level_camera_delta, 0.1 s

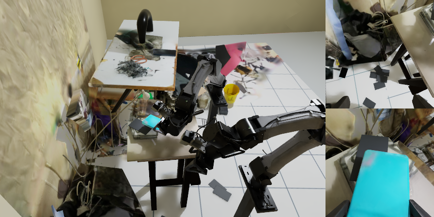R -17 800 790, -67 64 39, 48 -3 88, 72. L 103 705 513, -67 72 19, 27 0 96, 79. Camera 882, 0 66 75, 100 0 0

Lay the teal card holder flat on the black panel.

R497498498502500504482 L502501501500501499501
